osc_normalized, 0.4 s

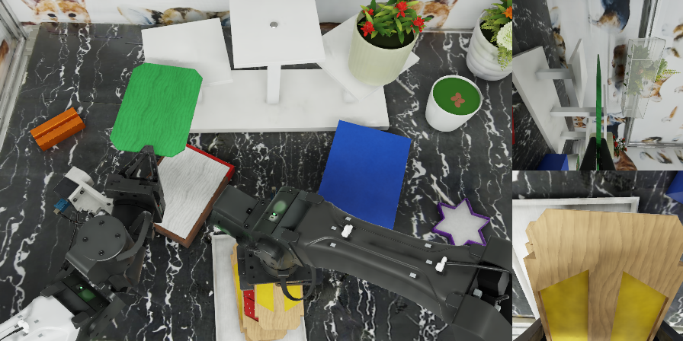R 173 -20 68, 0 0 -100, 9 -100 0, 77. L 316 180 212, 100 -9 -4, 4 -4 100, 3. Camera -17 6 836, 44 1 -90, 2 -100 -1

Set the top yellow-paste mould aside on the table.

[0.020, -0.067, 0.034, 0.000, 0.000, 0.000, -0.31, 0.000, 0.000, 0.000, 0.000, 0.000, 0.000, 1.00]
